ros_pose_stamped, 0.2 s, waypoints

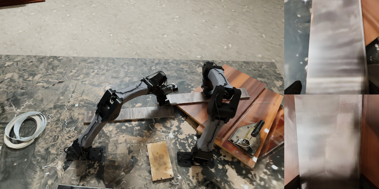R 383 -440 67, -8 -40 -91, -99 -10 13, 79. L 355 -170 47, 0 -64 -77, -99 -12 11, 92. Camera -116 -23 897, 51 2 -86, 4 -100 0
right_pose: {position: {x: 0.3833, y: -0.4395, z: 0.0665}, orientation: {x: 0.735, y: -0.645, z: 0.104, w: 0.180}}
right_gripper: {position: 0.0788}
left_pose: {position: {x: 0.3552, y: -0.1702, z: 0.0472}, orientation: {x: 0.716, y: -0.608, z: 0.221, w: 0.262}}
left_gripper: {position: 0.0920}

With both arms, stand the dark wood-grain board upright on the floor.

right_pose: {position: {x: 0.3780, y: -0.4340, z: 0.0623}, orientation: {x: 0.736, y: -0.649, z: 0.086, w: 0.171}}
right_gripper: {position: 0.0554}
left_pose: {position: {x: 0.3557, y: -0.1643, z: 0.0491}, orientation: {x: 0.717, y: -0.605, z: 0.206, w: 0.277}}
